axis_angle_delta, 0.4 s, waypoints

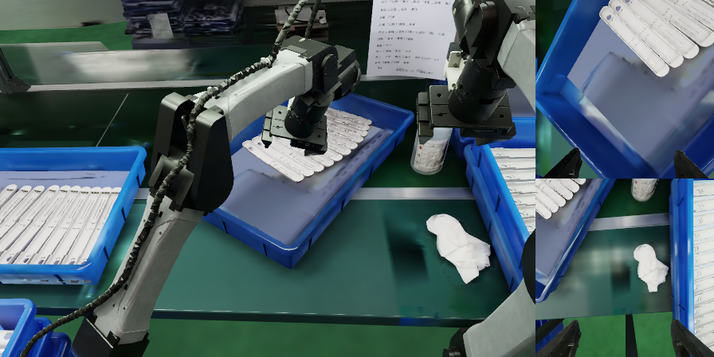R 297 -245 302, 42 -2 -91, -6 -100 0, 79. L 434 8 184, 39 28 -87, 3 -96 -29, 78. Camera -247 -25 701, 75 8 -66, 6 -100 -6

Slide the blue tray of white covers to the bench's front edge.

right position: 7.2 7.3 -9.5; rotation: 0.01 -0.32 -0.95 21.3; gripper: 7.9
left position: 3.2 13.5 -1.0; rotation: -0.70 0.38 0.60 27.8; gripper: 7.9
